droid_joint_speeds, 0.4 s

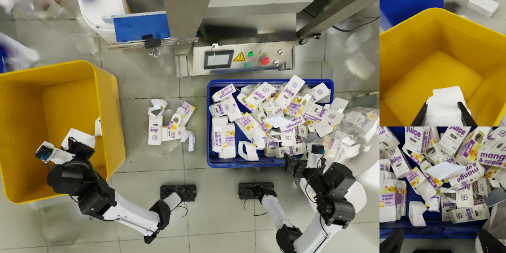R joints -13 77 97 -85 -6 -12, 271 -264 314, 45 1 -89, 1 -100 0, 95. L joints 46 111 133 -60 -3 -2, 347 593 382, 51 61 -61, 76 -65 -1, 36. Camera 476 221 1063, -11 -6 -99, 0 -100 6

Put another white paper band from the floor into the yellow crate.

[0.00, 0.00, 0.00, 0.00, 0.00, 0.00, 0.00, 0.11, 0.03, -0.01, 0.07, 0.07, 0.17, 0.66]
